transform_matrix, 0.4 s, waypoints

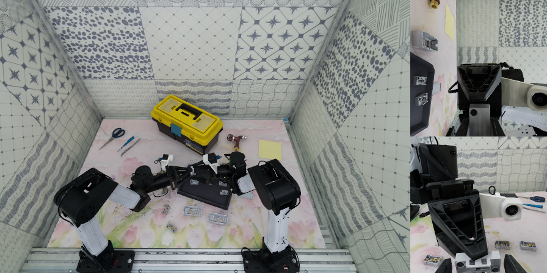R 305 -17 147, -1 100 0, 100 1 -3, 48. L 301 5 149, 37 -93 -1, 1 -1 100, 20. Camera -109 -63 886, 63 0 -77, 0 -100 0
right matrix: 0.026 1.000 -0.007 0.305 0.003 0.007 1.000 -0.017 1.000 -0.026 -0.003 0.147; gripper: 0.048
left matrix: 0.929 0.014 0.370 0.301 0.370 -0.010 -0.929 0.005 -0.009 1.000 -0.015 0.149; gripper: 0.020

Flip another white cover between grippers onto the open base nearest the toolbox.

right matrix: 0.093 0.994 0.049 0.305 0.054 -0.054 0.997 -0.038 0.994 -0.090 -0.059 0.142
left matrix: 0.938 0.005 0.347 0.309 0.345 -0.122 -0.931 0.027 0.038 0.993 -0.116 0.141; gripper: 0.008
